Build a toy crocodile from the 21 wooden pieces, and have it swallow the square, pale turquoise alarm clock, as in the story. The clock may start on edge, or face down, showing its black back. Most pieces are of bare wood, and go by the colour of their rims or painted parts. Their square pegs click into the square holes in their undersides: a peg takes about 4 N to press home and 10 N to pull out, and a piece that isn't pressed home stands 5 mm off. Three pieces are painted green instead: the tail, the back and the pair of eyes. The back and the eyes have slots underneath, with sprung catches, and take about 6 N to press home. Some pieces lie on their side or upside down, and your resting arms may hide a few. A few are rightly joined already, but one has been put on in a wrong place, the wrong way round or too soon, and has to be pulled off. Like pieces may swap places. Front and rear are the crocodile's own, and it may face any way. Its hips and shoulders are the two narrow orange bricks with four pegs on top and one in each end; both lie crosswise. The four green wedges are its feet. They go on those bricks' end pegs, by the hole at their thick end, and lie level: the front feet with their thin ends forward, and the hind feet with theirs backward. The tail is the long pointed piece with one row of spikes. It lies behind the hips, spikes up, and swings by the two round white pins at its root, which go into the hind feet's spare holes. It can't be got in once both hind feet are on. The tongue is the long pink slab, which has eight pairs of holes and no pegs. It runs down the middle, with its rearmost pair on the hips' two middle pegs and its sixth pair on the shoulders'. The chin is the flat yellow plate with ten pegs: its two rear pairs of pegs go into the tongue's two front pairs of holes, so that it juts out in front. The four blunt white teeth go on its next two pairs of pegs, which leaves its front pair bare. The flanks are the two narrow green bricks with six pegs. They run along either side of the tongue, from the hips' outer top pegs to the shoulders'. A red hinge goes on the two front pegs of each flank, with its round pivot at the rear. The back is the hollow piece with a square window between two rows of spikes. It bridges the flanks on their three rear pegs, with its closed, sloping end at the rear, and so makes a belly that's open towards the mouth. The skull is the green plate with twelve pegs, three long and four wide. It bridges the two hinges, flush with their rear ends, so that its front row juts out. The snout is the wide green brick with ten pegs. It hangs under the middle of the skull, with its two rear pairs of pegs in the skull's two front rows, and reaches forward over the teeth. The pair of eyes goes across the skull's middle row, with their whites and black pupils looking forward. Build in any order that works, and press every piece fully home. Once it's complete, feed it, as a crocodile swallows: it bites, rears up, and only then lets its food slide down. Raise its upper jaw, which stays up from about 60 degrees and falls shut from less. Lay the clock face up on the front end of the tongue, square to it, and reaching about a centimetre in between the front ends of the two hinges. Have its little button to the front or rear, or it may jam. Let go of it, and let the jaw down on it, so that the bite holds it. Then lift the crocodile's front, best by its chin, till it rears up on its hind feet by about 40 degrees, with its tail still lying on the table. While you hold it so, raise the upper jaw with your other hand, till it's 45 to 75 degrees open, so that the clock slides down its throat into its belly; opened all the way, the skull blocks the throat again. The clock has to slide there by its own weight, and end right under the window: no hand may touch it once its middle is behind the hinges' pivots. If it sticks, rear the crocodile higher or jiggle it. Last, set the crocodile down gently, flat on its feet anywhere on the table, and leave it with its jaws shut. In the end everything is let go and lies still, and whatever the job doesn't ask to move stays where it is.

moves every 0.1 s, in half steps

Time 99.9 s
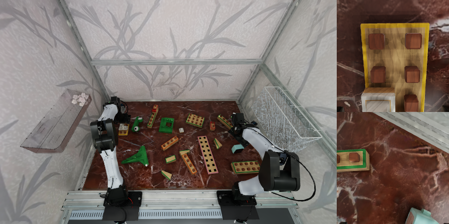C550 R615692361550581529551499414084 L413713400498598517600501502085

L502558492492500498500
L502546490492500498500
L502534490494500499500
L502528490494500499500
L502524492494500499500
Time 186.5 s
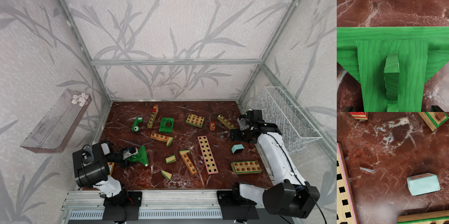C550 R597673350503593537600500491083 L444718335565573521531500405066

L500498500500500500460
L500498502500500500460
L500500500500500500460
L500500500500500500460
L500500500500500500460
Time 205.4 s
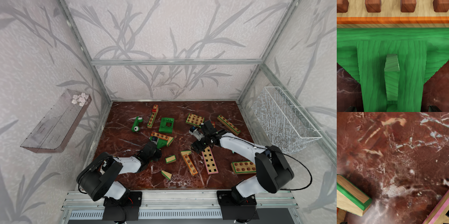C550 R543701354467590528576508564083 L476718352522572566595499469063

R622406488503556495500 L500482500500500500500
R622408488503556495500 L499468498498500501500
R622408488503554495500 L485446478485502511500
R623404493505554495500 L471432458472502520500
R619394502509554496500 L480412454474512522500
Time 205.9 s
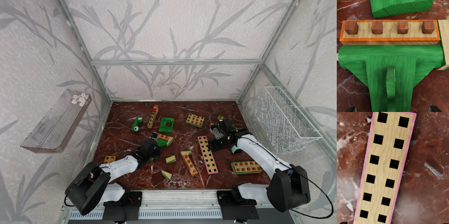C550 R571692347487596527596505529083 L476706352522573565595499469063

R618390506514554495500 L491410453473522524500
R613394511517550496500 L514436444472546530500
R608398514520546495500 L532458436471566534500
R582408526526534496500 L550488422468584538496
R559412537530522497500 L558504415466594539500
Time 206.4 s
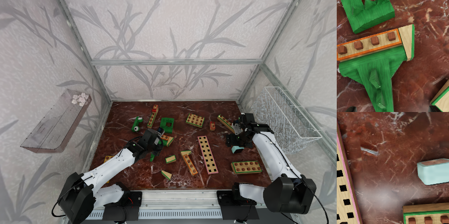C550 R594682346501597525600500494083 L483690346529582550581507442061

R530428538531510499500 L562512416465598535494
R513438538529502499500 L561508418466598531500
R504448536527498498500 L564504431474590521500
R499448537529498499500 L570500441480584514500
R501448539529498499500 L563526462488564507500
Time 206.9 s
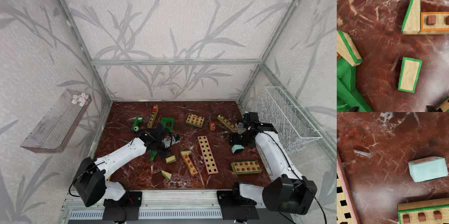C550 R597680346503597525600500491083 L497690337535592519539505408057

R501448539529498499500 L556548483494546501500
R501452537527498498500 L533578490496526501500
R499462529523496499500 L518590494496512499500
R498478516515498499500 L502580484493506504500
R498490508506498499500 L497558479490504506500
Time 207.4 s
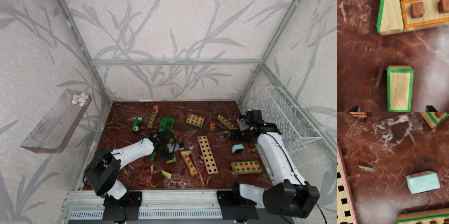C550 R597673350504593537600500491083 L501704335534594511527501404057

R499498504 L500528484493504502500
L499516485496504501500
L499514487496504501500
L497512487495504503500
L497512485495504503500
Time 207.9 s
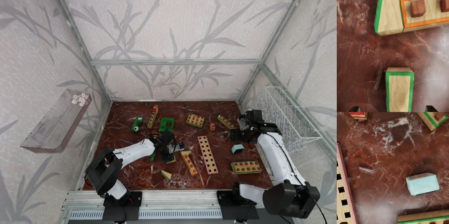C550 R597673350504593537600499491083 L501706335534593511527502404057

L497512485493504502500
L497512487493504502500
L497508489495502503500
L496506491
L496502493
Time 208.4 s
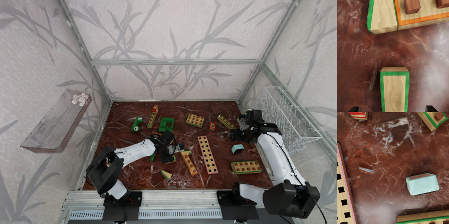C550 R597673350504593538600499491083 L501707334533594509525500403057

L497502495
hold
hold
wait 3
L508506508503500497500
L517512514506500493500
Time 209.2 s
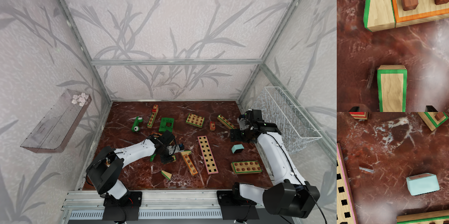C550 R597673350504593537600499491083 L501708333533594508525500403057

L520528517506500493500
L523540516506500493500
L519542513505500495500
L516538510503498495500
L512528509503498497500
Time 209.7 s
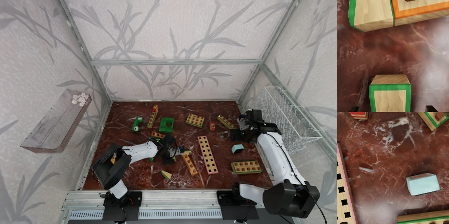C550 R597673350504593537600499491083 L502716333533594508524499403057

L509522506500498498500
L509512506
L507506506
L507502506
L507502506
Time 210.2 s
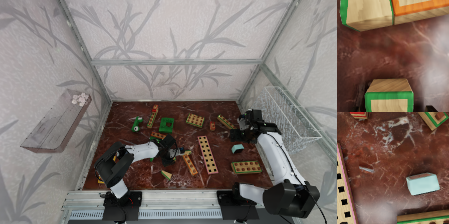C550 R597673350504593537600499491083 L502718333532594507524499403057

L507500506
L505500505
L505500505
L503500503
hold
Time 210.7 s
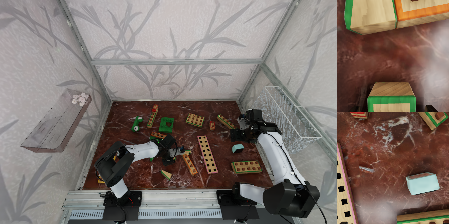C550 R597673350504593537600499491083 L503718334533594508525499403057

hold
hold
L500500500500500500460
L500500500500500500460
L500500500500500500461
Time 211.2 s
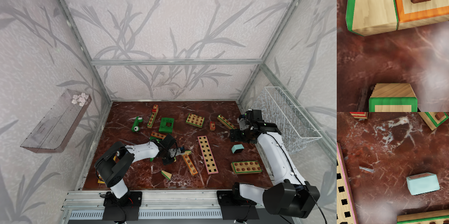C550 R597673350504593537600499491083 L503718334533594508525499403031

L498500500500500500470
L498500500500500500470
L498500500500500500470
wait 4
R485496501506492499500 L500492500
R473492502513484499500 L500482500
R442472519534464494500 L500454500497496497490
R414454533554448488500 L502428500492492492490
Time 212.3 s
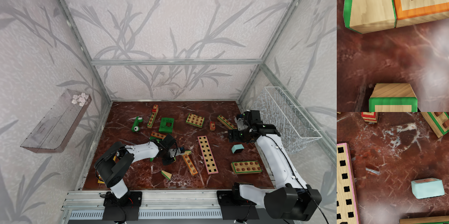C550 R592671351501590544600499501083 L503717333533594507526498403031

R390440537569436486500 L516384520490480473490
R381430539576432485500 L531354541490468456490
R380428537579434488500 L534336564489460444490
R378426534579436488500 L536332573490458438490
R376422529582438491500 L535330574491462436490
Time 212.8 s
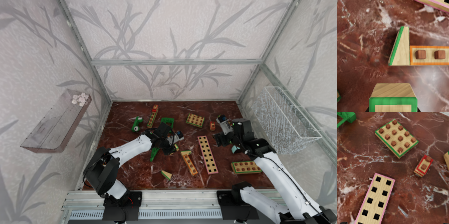C550 R565661353476566571588484545083 L507694343555583511543484411031

R374416527586440494500 L535328574493464437490
R375408523589442499500 L536320581497470436490
R374400517592444504500 L533312584500472434490
R376398511593446508500 L528316581502478439490
R374398500592446512500 L524326578505480444490
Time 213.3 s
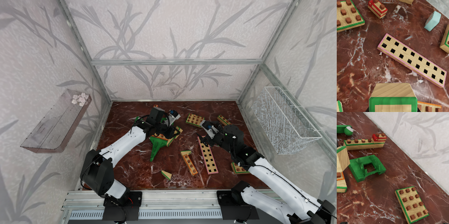C550 R540651353446532578565457563083 L513666358577560522551463422031

R382420502579452513500 L518362562510488459490
R392440503567458512500 L511402550510492474490
R415466512547472511500 L506442534508494485490
R432484516529482507500 L502460525506496491490
R457494514515490506500 L502466519508498494490
